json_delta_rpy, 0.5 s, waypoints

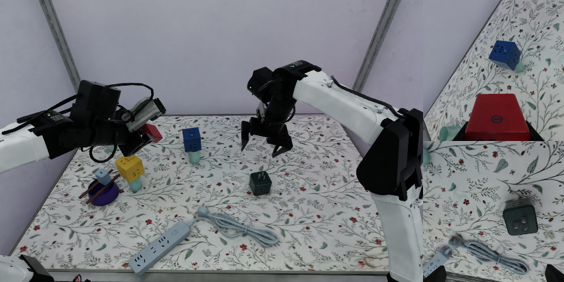R 350 -116 173, 5 22 -97, -4 -97 -23, 93. L 341 194 246, 72 -36 -59, -67 -56 -48, 48. Camera -162 1 650, 76 3 -65, 2 -100 -2

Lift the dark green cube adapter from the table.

{"right": {"position": {"x": -2.1, "y": -22.7, "z": -67.7}, "rotation": {"roll": -13.0, "pitch": 2.6, "yaw": 15.8}, "grip": 1.00}, "left": {"position": {"x": -22.9, "y": 88.1, "z": -14.8}, "rotation": {"roll": 6.6, "pitch": 17.9, "yaw": 12.1}, "grip": 0.34}}
